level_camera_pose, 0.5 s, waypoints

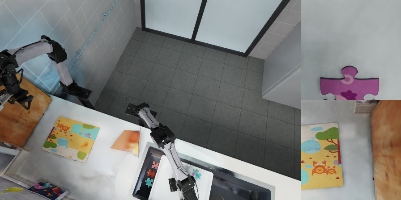R -669 823 365, -15 88 -44, -94 2 35, 92. L 166 1158 2, 0 100 0, -98 0 -18, 72. Camera 1323, 0 90 43, 100 0 0
R333706341485588456406502535092 L542790251500600500402500482072

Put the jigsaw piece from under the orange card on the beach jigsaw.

L541792252500600501402500482055
